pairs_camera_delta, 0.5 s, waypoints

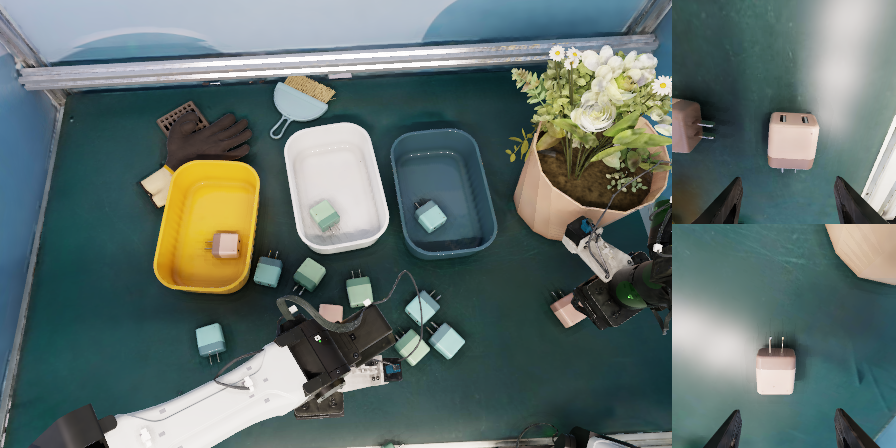R 401 109 760, -3 23 97, 86 -50 14, 62. L -25 237 747, 0 38 93, 6 93 -37, 63. Camera 847, -2 -38 -92

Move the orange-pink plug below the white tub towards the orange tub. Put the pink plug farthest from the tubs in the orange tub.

R: position x=+0 y=+21 z=+27 rotation rx=-2.9 ry=-1.6 rz=+0.5 grip=+1 | L: position x=+3 y=+6 z=+6 rotation rx=-0.3 ry=+0.6 rz=+0.3 grip=+1
